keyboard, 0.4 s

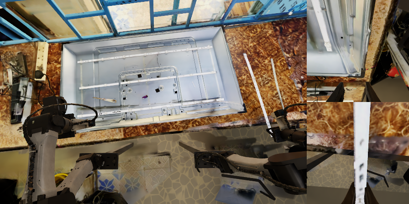R 589 797 7, -7 98 21, 98 2 19, 14. L -401 709 20, -26 96 -5, 15 -1 -99, 32. Camera 866, -2 98 20, 100 2 0

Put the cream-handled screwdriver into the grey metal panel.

R> f40 s1 x14 L> a19 r4 s20 q2 j1 x1
